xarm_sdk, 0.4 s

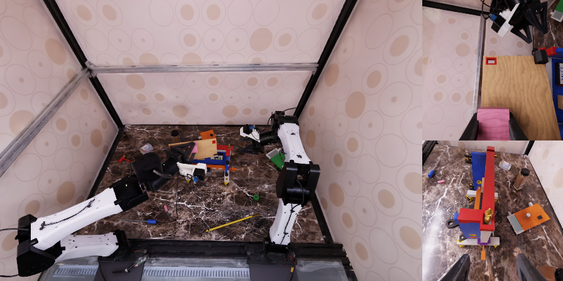R 397 -200 235, 12 81 -57, 99 -6 12, 52. L 269 9 374, 80 -60 -9, -15 -6 -99, 30. Camera -121 -72 885, 64 2 -77, 2 -100 -1
right.set_servo_cartesian([397.4, -199.9, 235.1, 167.9, -54.4, 96.2])
right.set_gripper_position(474)
left.set_servo_cartesian([268.7, 8.9, 374.5, -95.0, -7.8, -126.2])
left.set_gripper_position(269)

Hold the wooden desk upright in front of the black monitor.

right.set_servo_cartesian([390.4, -194.2, 228.6, 179.8, -60.5, 86.3])
right.set_gripper_position(473)
left.set_servo_cartesian([261.8, -6.4, 322.9, -90.3, -0.2, -127.9])
left.set_gripper_position(0)
